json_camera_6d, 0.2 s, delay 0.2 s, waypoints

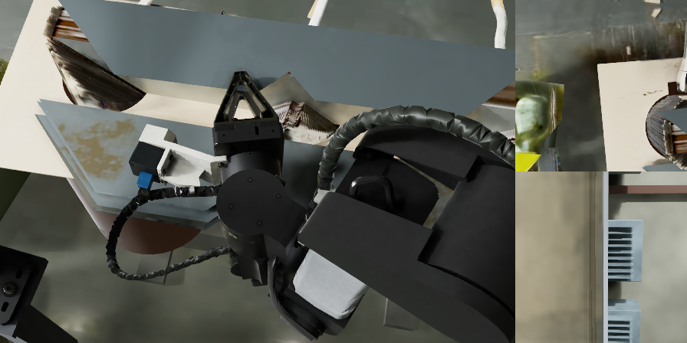R -16 -84 704, -11 -89 44, 0 -44 -90, 23. L -299 -276 552, 13 -5 99, 96 24 -11, 93. Camera 705, 0 -40 -91
{"right": {"position": [-0.016, -0.084, 0.704], "rotation": [-0.994, 0.096, -0.043, -0.003, -0.441, -0.898], "gripper": 0.023}, "left": {"position": [-0.299, -0.276, 0.552], "rotation": [0.234, -0.969, -0.082, 0.964, 0.242, -0.114], "gripper": 0.093}}

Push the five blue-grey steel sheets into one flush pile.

{"right": {"position": [0.004, -0.061, 0.682], "rotation": [-0.995, 0.095, -0.043, -0.003, -0.443, -0.896], "gripper": 0.024}, "left": {"position": [-0.299, -0.276, 0.552], "rotation": [0.234, -0.969, -0.082, 0.964, 0.242, -0.114], "gripper": 0.093}}
